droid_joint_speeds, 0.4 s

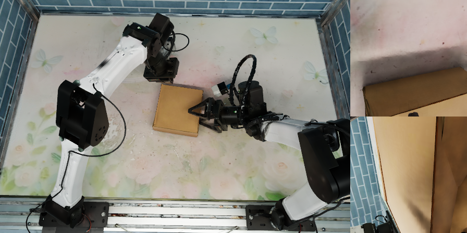R joints 19 102 39 17 -54 51, 300 -59 61, 13 90 -42, -7 -41 -91, 81. L joints -28 136 123 -67 18 -20, 419 27 76, -1 -35 -94, -12 -93 35, 0. Camera 0 9 839, 36 0 -93, 2 -100 0

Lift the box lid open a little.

[0.00, 0.00, 0.00, 0.00, 0.00, 0.00, 0.11, -0.01, -0.02, -0.17, 0.15, 0.00, -0.01, 1.00]
